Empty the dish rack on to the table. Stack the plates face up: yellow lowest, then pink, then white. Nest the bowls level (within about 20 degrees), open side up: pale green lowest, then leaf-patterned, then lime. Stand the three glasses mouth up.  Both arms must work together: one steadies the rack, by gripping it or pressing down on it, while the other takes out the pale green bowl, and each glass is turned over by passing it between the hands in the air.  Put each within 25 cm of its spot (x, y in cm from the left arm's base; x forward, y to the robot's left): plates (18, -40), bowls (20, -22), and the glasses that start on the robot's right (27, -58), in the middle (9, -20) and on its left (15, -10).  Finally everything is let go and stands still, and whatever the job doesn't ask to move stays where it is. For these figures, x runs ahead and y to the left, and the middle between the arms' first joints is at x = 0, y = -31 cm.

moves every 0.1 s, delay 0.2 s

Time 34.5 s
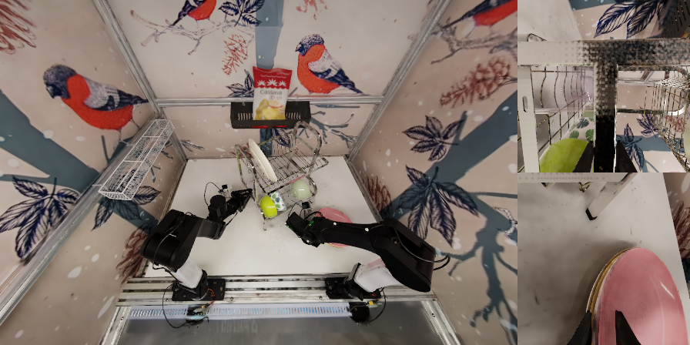C550 R571689327547567558584446494018 L491663355569510571508400506019

R497502501499499503500
R497502501499499503500
R497502501499499503500
R497502500499499503500
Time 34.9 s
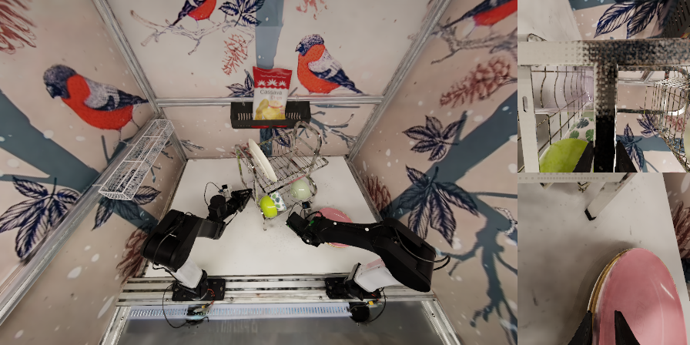C550 R571689328547567558584446494018 L491663355569510571508400506019

R497502499
R497502499
R497502499
R498502499
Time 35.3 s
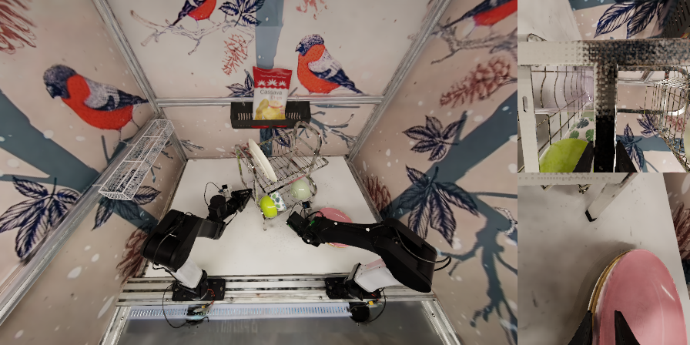C550 R572689328546567558584447494018 L491663355569510571508400506019

R498502499
R498501499
R498502499
R498501499
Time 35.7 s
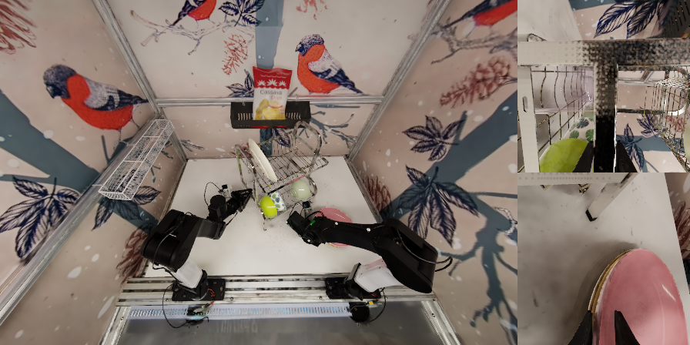C550 R571689328546567558585447494018 L491663355569510571508400506019

R496497495
R493493492
R489482486
R484472481
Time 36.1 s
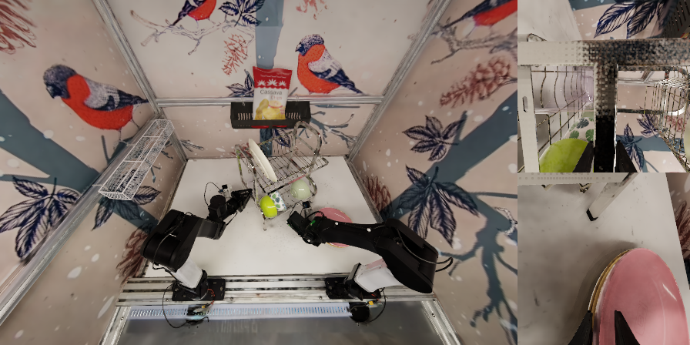C550 R571689326545569557585448496018 L491663355569510571508400506019

R480455479502500502500
R481443479504499504500
R480430484506492514500
R478422489507486522500
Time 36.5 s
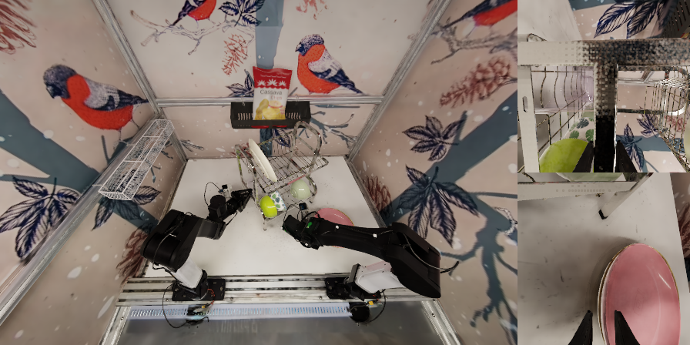C550 R561677320537571560589454500018 L491663355569510571508400506019

R479416495508481526505
R475415500509477525505
R474418502510474522506
R473419504511473520500
